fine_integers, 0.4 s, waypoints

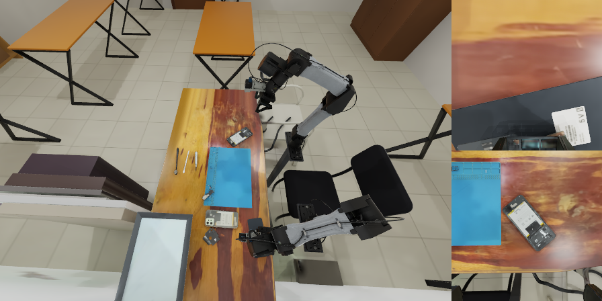R 273 -277 307, 43 -1 -90, -1 -100 0, 92. L 244 300 18, 15 -1 -99, -5 -100 0, 38. Camera 399 325 881, 2 -50 -87, -100 -5 0
27283,-27715,30679,30585,-133,6913,9220,24438,29955,1840,31306,-786,2340,3771

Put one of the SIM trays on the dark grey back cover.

27289,-27716,30685,30584,-135,6919,9220,24329,30396,1655,31137,-1669,3046,3280
